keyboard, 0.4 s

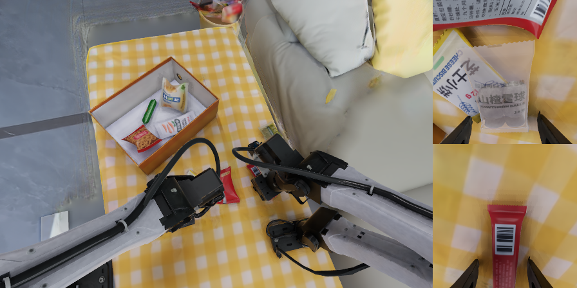R 197 598 103, -6 99 11, 85 -1 52, 53. L -49 591 44, -4 99 11, 27 12 -95, 69. Camera 612, 9 93 35, 100 -9 0

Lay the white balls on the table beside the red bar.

L> d1 x10
